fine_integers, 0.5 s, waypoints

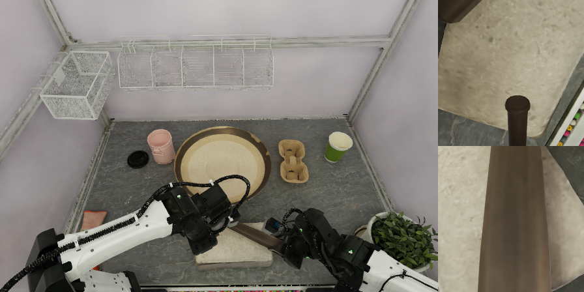R 138 -114 95, 30 60 -74, 90 -45 0, 31. L 135 88 149, 7 -15 -99, -91 -40 0, 9. Camera -115 37 877, 63 1 -78, -1 -100 -2
13796,-11413,9488,-22284,-13826,-8669,3095,13543,8773,14945,25505,-16632,2174,851

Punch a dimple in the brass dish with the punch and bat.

13800,-11016,8993,-22059,-14112,-8434,0,14241,7240,11886,26187,-16616,826,0
